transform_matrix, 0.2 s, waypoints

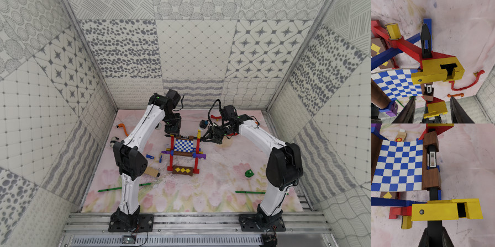R 366 -52 165, 8 70 -71, 99 -11 1, 16. L 381 92 217, 12 -29 -95, 98 -12 16, 46. Camera -118 57 881, 64 -1 -77, 0 -100 0
right matrix: 0.073 0.994 0.080 0.366 0.709 -0.108 0.697 -0.052 0.701 0.006 -0.713 0.165; gripper: 0.016
left matrix: 0.157 0.980 0.124 0.381 0.950 -0.116 -0.289 0.092 -0.269 0.163 -0.949 0.217; gripper: 0.046

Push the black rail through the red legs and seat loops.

right gripper: 0.000
left matrix: 0.156 0.981 0.112 0.377 0.953 -0.120 -0.279 0.094 -0.260 0.150 -0.954 0.215; gripper: 0.047
